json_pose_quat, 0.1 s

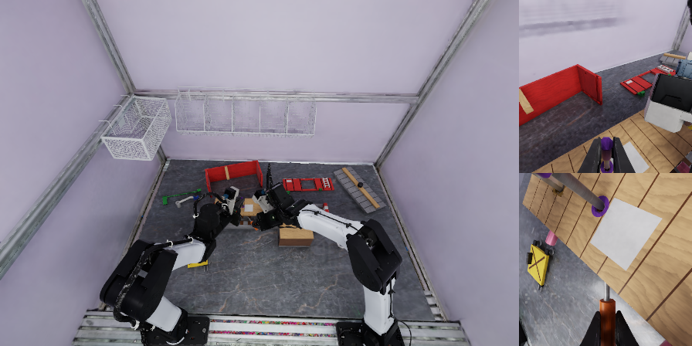R 341 70 79, 11 65 -75, 52 -68 -51, 13. L 404 129 150, 85 -49 -21, -50 -87 0, 10. Camera -51 50 859, 64 1 -77, 3 -100 1
{"right": {"position": [0.341, 0.070, 0.079], "rotation": [0.320, -0.906, -0.236, -0.145], "gripper": 0.013}, "left": {"position": [0.404, 0.129, 0.150], "rotation": [0.161, 0.752, -0.202, 0.606], "gripper": 0.010}}

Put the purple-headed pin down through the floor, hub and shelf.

{"right": {"rotation": [0.321, -0.906, -0.235, -0.145], "gripper": 0.000}, "left": {"position": [0.403, 0.131, 0.131], "rotation": [0.154, 0.760, -0.197, 0.600], "gripper": 0.000}}
